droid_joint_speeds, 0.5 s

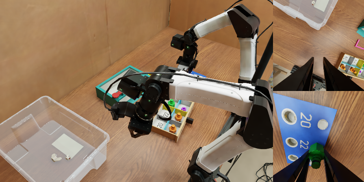R joints -2 108 69 -51 1 -104, 332 -268 46, 1 -2 -100, 98 20 0, 32. L joints 10 69 63 -68 -4 -17, 238 305 193, 26 12 -96, 46 -89 1, 25. Camera -44 666 779, 46 -60 -66, -79 -61 0

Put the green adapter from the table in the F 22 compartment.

[-0.01, 0.00, -0.01, 0.00, -0.01, 1.75, 1.00, 0.00, 0.00, 0.00, 0.00, 0.00, 0.00, 0.74]
